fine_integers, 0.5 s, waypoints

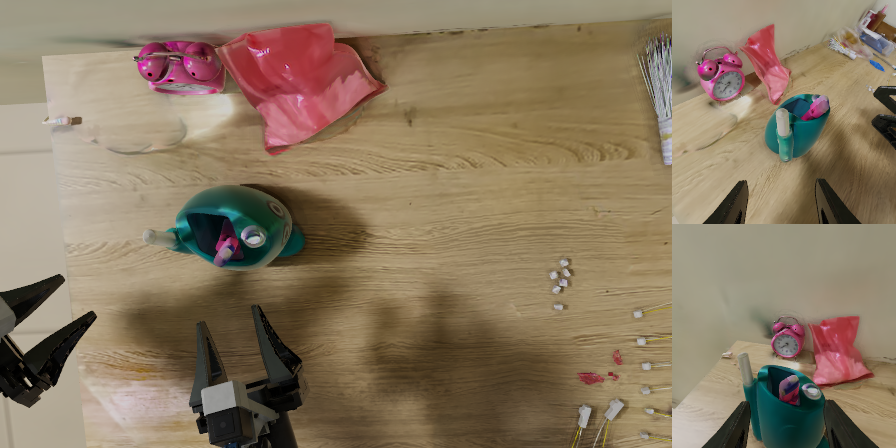R 268 220 180, 84 52 -14, 52 -85 -1, 54. L 247 380 181, 70 -54 -47, -48 -84 24, 48. Camera 480 134 809, -14 2 -99, 24 -97 -5
26772,22006,18026,-20584,-5723,-17807,5446,24748,38044,18141,23174,-4411,12570,4839

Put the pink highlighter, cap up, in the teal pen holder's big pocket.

26684,21290,19373,-20583,-5391,-17997,5452,24764,38040,18134,23174,-4399,12559,4850
